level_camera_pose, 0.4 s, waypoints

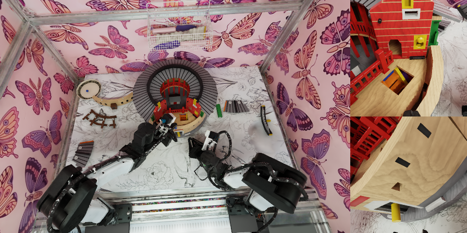R 68 794 265, -42 35 83, 71 70 6, 19. L -11 719 308, 69 35 63, 68 0 -74, 0. Camera 869, -1 90 44, 100 1 0
R517698316458535583571570506019 L497680327569535563568500426000

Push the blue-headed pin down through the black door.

R528695316455539580573568507020 L493674325568533565569500428000
